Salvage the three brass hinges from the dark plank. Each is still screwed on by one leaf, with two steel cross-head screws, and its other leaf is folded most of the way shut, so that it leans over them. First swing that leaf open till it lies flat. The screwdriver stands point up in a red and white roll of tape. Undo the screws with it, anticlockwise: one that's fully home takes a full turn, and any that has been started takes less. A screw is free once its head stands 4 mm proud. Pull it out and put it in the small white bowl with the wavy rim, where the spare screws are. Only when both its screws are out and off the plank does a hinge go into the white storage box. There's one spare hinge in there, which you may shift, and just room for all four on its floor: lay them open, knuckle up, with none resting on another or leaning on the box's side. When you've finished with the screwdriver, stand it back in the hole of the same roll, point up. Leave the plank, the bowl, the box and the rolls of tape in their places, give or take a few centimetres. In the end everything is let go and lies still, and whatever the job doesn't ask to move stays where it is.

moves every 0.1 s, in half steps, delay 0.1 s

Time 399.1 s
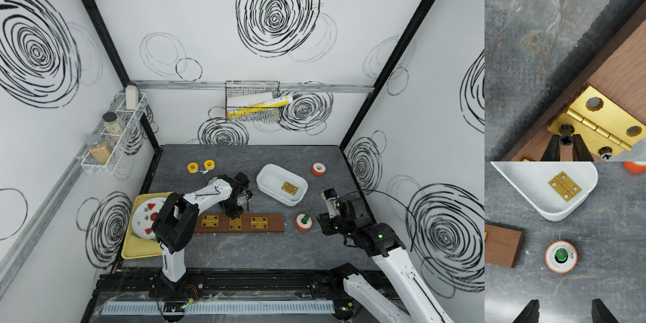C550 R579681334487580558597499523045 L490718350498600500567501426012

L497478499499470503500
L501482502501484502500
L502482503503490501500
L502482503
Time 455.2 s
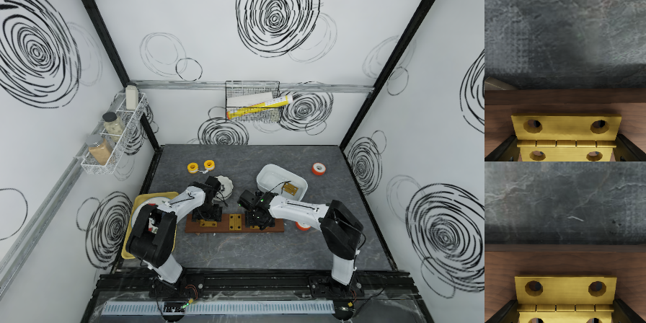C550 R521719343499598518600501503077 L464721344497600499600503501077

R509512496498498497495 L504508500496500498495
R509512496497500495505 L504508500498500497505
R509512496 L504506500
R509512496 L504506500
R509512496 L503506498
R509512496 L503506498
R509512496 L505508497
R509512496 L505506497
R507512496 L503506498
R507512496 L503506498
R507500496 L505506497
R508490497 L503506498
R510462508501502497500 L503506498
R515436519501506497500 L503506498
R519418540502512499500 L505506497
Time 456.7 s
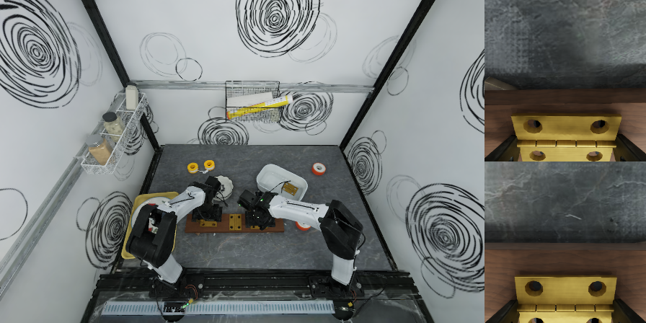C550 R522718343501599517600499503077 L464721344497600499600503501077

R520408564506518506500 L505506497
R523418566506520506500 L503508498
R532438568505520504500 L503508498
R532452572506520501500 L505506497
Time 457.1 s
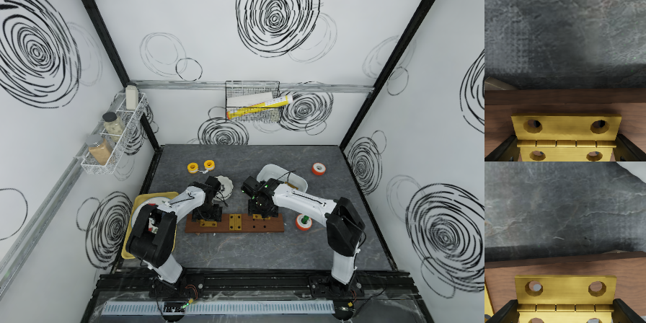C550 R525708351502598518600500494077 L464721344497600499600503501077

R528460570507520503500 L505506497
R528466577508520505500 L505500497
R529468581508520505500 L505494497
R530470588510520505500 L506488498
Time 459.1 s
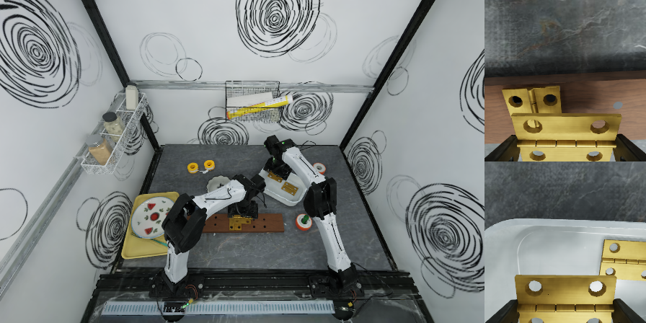C550 R546709402507598518586503449077 L504713345497600499600503498077

R509470513510504501500 L569498496496492498500
R509470513510504501500 L560502497496492498500
R510470515510504501500 L538498497496492498500
R510470515510504501500 L531500497496494498500
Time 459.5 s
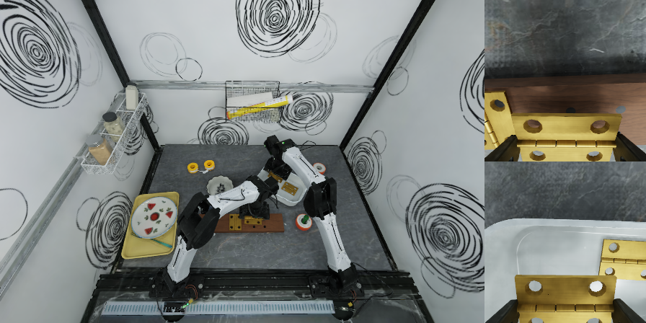C550 R547709402507598518586503449077 L515715345497600499600503499077

R510470515510504501500 L528500499498494497500
R508470516510504501500 L526500500
R508470516510504501500 L519504500
R507472515510504501500 L516504502
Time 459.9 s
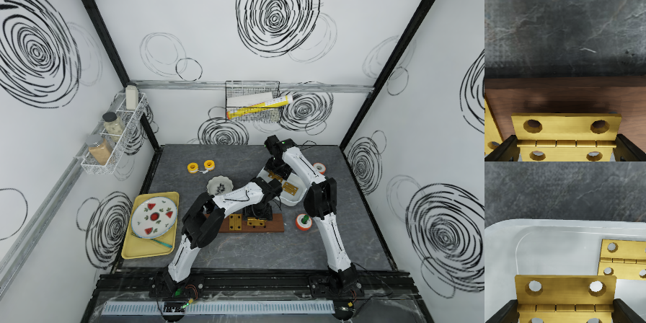C550 R547708402507598518586503449077 L517717345495600498600505500077

R506476513509504499500 L515506505
R505478511509504499500 L511506502
R506478513509502499500 L507512500
R506478513509502499500 L505516497
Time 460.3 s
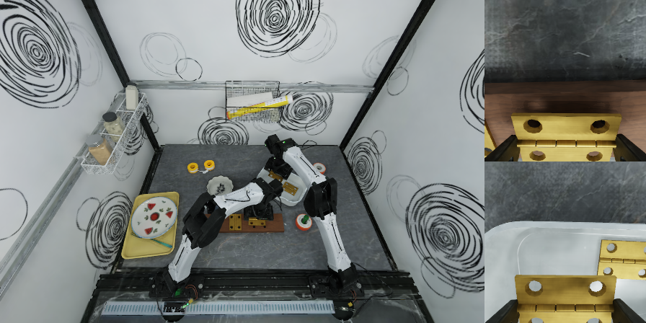C550 R547708402507598518586504448077 L519718345497600500600503501077

R506478513509502499500 L505518497
R506478513509502499500 L505514497
R506478513509502499500 L506508498
R504478514509502499500 L505502497
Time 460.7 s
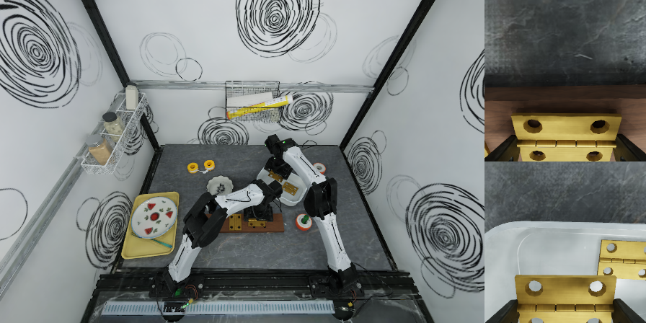C550 R547708402507598518586503448077 L518720345497600499600503501077

R503478512509502499500 L505500497
R504482509507502500500 L505500497
R503488505 L504500495
R503488505 L504500495
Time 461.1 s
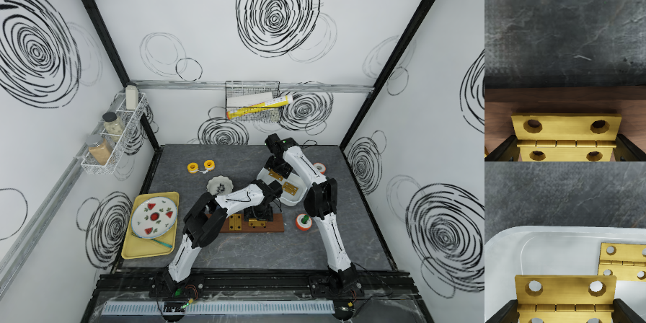C550 R547706403508598520585504448077 L519720345497600500600503501077

R503488505 L505500497
R503490505 L504500495
R503490505 L504500495
R503490505 L504500495
R502488503 L504500495
R502488503 L504502495
R502490503 L502500496
R502490503 L503500498
R502490503 L502500499
R502490503
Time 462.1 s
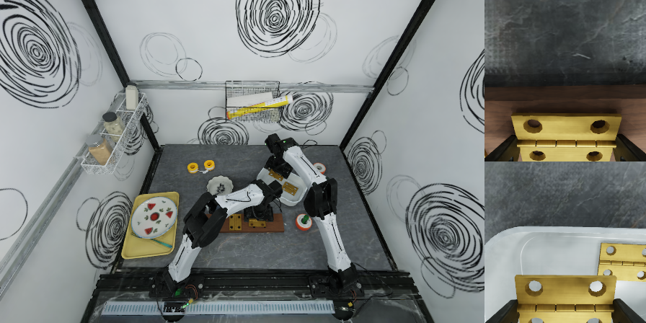C550 R547707403508598520585504448077 L519720345498600499600502502077

R503490505
R502488503
R500488504
R500488504
R500488504
R500488504
R500488504
R499488503
R499504506501500502500
R498520508498500501500
R498542511494500499500
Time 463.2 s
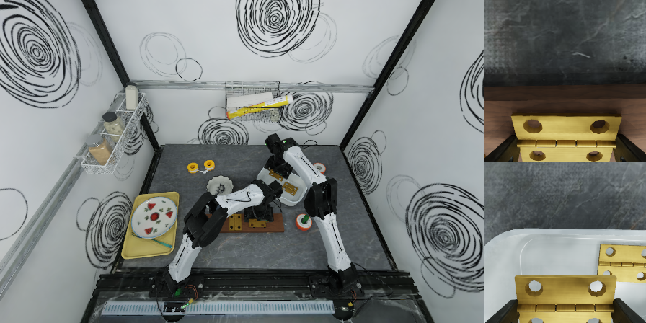C550 R548707403508598521585504448077 L519721345498600498600502502077

R499560513493500497500
R498576511491498497500
R498566504491498497500
R498558504491498497500
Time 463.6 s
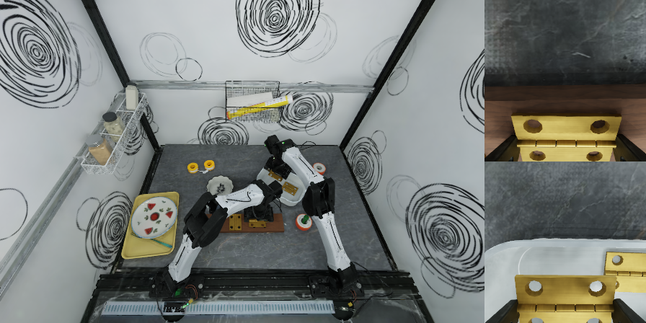C550 R548712405509598520585503447077 L519721345498600498600502502077

R499554503491498497500
R499552503492498498500
R502548499492498498500
R500542500493498497500
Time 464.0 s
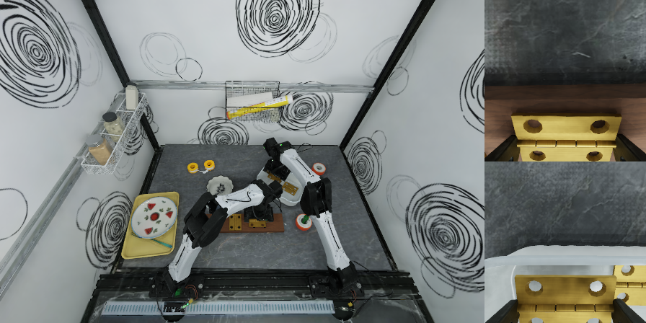C550 R548717406509598518585501447077 L519720345498600498600502502077

R499540498493498497500
R498544497492498498500
R498544497492498498500
R497542499493498497500
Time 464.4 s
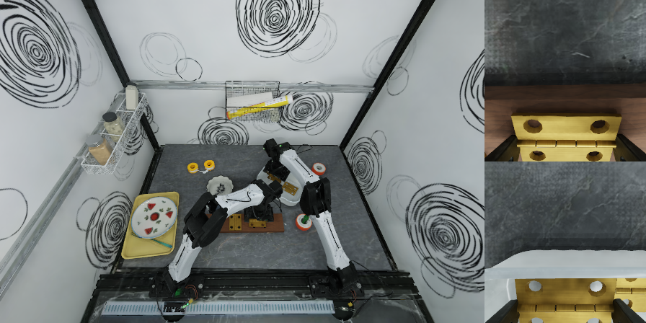C550 R548719406510598516585500447077 L519720345498600498600502502077

R497536499494498499500
R497530499
R497522499
R498522497
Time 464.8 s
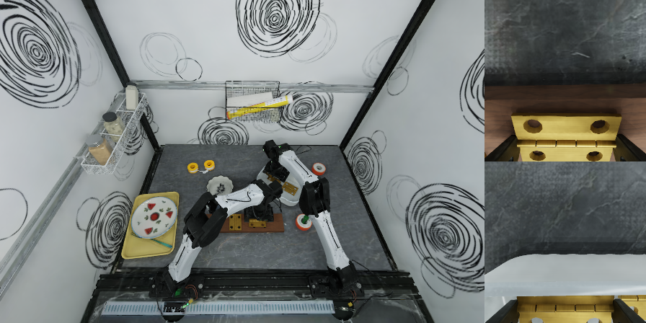C550 R548721406510598516585500447077 L519720345498600498600502502077

R500522496
R500522496
R498522494494498499500
R498522494494498499500
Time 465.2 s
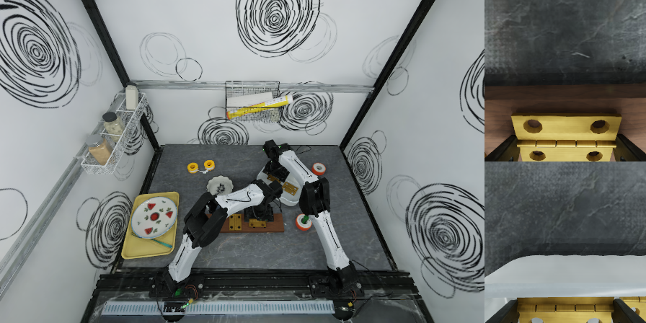C550 R548721407510598516585500447077 L519720345498600498600502502077

R498522494494498499500
R500522493494498499500
R500522493494498499500
R500522493494498499500
R500522493494498499500
R500522493493498497500
R500520493494498499500
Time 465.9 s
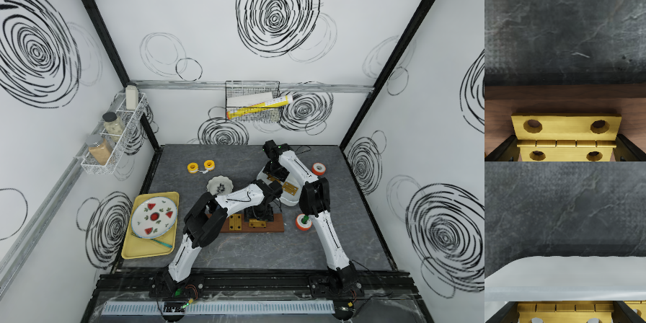C550 R548722407510598516585500447077 L519720345498600498600502502077

R500518493494498499500
R500518493494498499500
R500518493494498499500
R500518493494498499500
R500518493494498499500
R500518493494498499500
R500518493494498499500
R498516494
R500510496
R498502497
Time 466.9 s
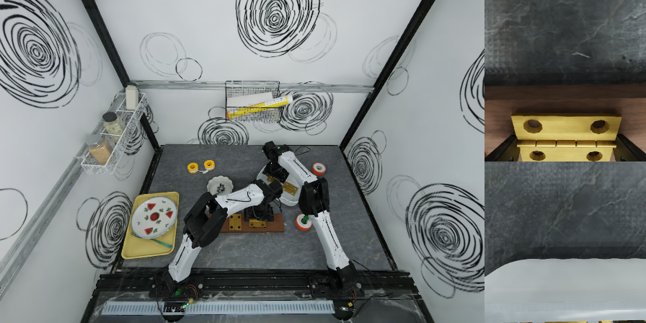C550 R548724406511598515585499447077 L519720345498600498600502502077

R498498497
R499496498
R500496496 L500500500500500500514
R501496494 L500500500500500500513
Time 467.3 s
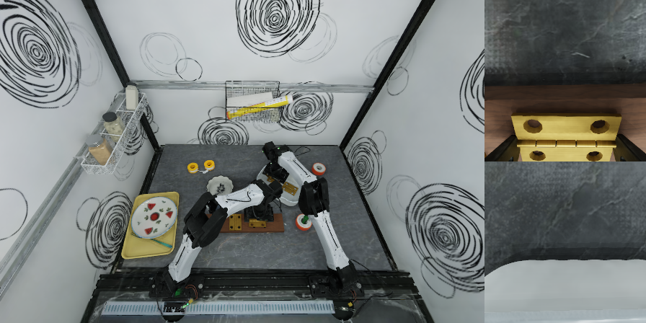C550 R548724406511598514585498447077 L519720345498600498600502502078

R501496494 L500500500500500500509
R501492497
R499492498501498502514
R499492498500498500506
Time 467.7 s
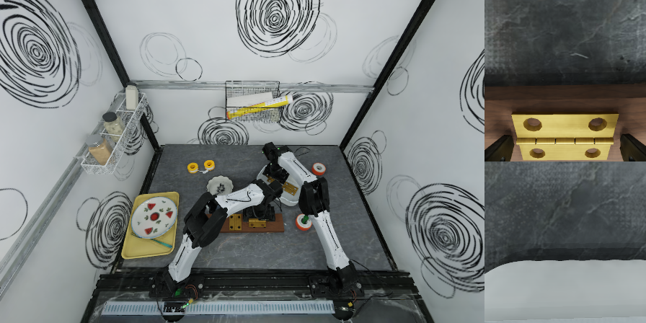C550 R548725406511598514585498447078 L519720345498600498600502502089

R499492498
R498490497
R498492497
R498492497
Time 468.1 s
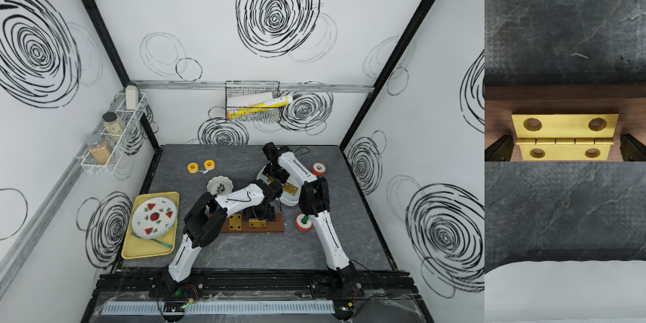C550 R548725406511598514585498447083 L519720345498600498600502502089

R499492498
R498482497
R498474497
R500444496
R500420493
R500410481500496500500
R504414462496494500500
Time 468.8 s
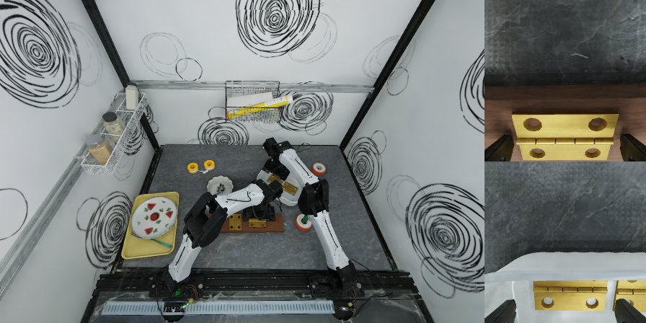C550 R547716408509598518584502447083 L519720345498600498600502502089

R506446453491494497500
R492446439492488498500
R476432430498482501500
R473428446505482504500
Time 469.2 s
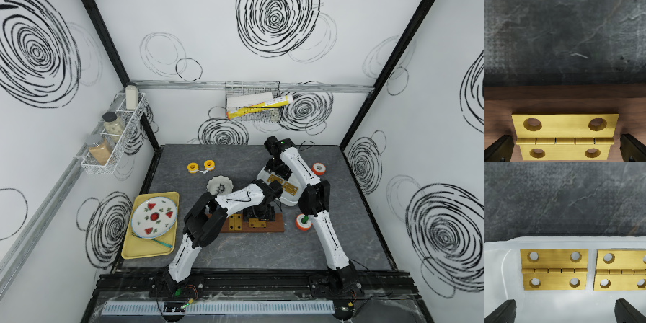C550 R550713401513599510585494448083 L519720345498600498600502502089

R452426455512478511500 L499492498
R446444449509474511500 L499484498
R456464443503476508500 L499480498
R450468437503476508506 L489462502503502501500
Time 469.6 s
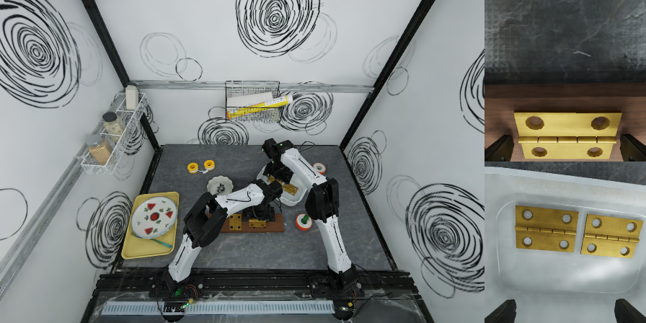C550 R546707391512599511590494456083 L519720345497600497600503502089

R446466435505474511506 L481446503506502498500
R451464439505476511500 L479440504508502497500
R462462463508482512500 L484442505508504495500
R472462490509490511500 L488452508509502496500
